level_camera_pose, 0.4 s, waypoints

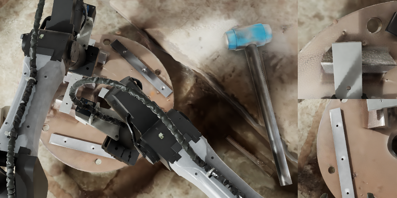R -78 875 157, -51 86 7, 38 15 91, 39. L -152 935 349, 8 96 26, 95 0 -30, 23. Camera 1049, 0 96 27, 100 0 0
R481719289449586507538515591039 L462734337508596526595500470023

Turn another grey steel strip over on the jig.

R481719288453588505535514592040 L462737337508597523595499470039
